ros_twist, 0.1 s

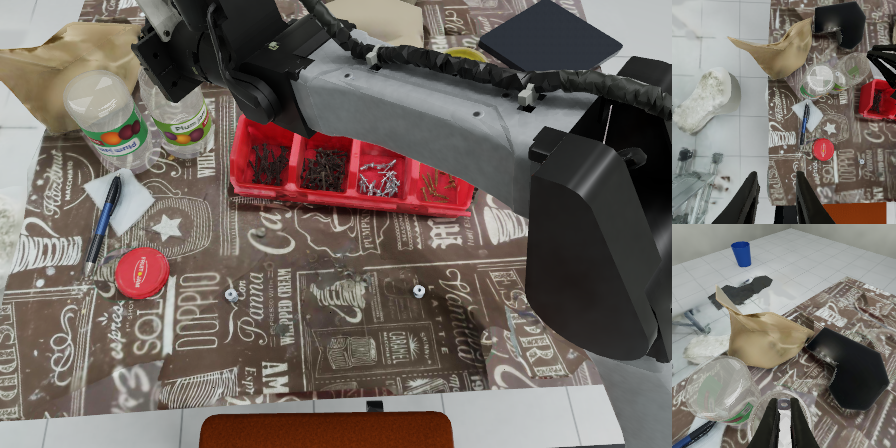R 465 169 175, 62 66 -44, 73 -68 1, 10. L 303 340 317, 49 0 -87, 0 -100 0, 29. Camera 54 0 559, 43 -4 -90, -5 -100 2

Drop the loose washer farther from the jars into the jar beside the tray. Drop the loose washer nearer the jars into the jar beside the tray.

right_twist: {linear: {x: -0.004, y: -0.001, z: 0.001}, angular: {x: 0.03, y: -0.01, z: -0.01}}
right_gripper: {position: 0.006}
left_twist: {linear: {x: -0.024, y: 0.020, z: 0.003}, angular: {x: -0.01, y: 0.03, z: 0.03}}
left_gripper: {position: 0.030}
